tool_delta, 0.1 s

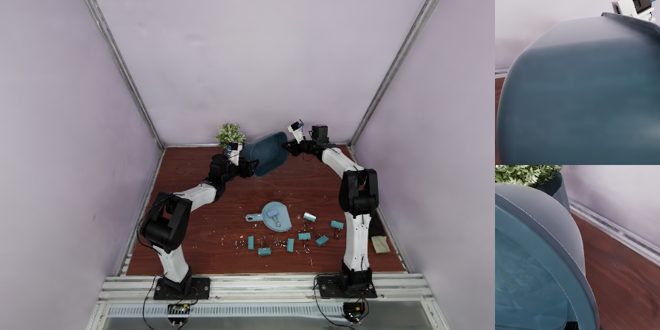R 175 700 706, -75 41 52, 63 22 74, 4. L 7 667 578, 72 17 67, 67 -41 -62, 67. Camera 874, -1 77 64, 100 1 0

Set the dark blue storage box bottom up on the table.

R499500500500513498496 L499502500499500513459
